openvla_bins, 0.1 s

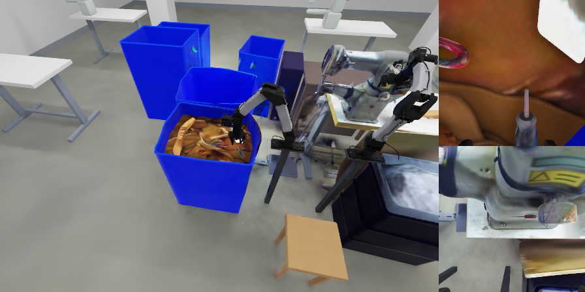R 987 -344 1156, 10 22 97, 98 13 -13, 92. L 116 -23 1351, 1 68 74, 97 -20 17, 53. Camera 951, -1 -67 -74

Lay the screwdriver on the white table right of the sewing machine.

128 128 128 128 128 128 255 129 129 128 128 128 128 147
